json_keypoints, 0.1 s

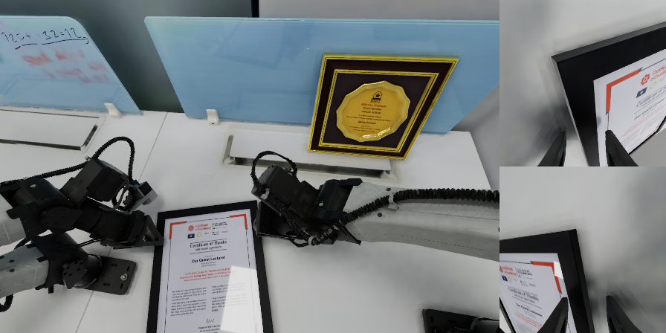R 152 21 22, 6 46 -89, 8 -89 -46, 37. L 83 273 22, -6 -48 -88, 9 -88 47, 37. Camera 1 -9 568, 48 14 -87, 15 -99 -7
{"right": {"points": [144.6, -34.2, 128.2, 149.8, 46.6, 35.1, 154.5, -4.3, 8.9]}, "left": {"points": [89.9, 330.3, 127.4, 85.5, 247.7, 35.9, 80.1, 298.1, 8.7]}}

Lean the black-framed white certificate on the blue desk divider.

{"right": {"points": [144.4, -33.3, 120.1, 148.9, 45.4, 25.3, 153.6, -5.1, 0.4]}, "left": {"points": [90.9, 329.9, 123.9, 87.1, 249.7, 30.3, 81.6, 299.8, 4.6]}}
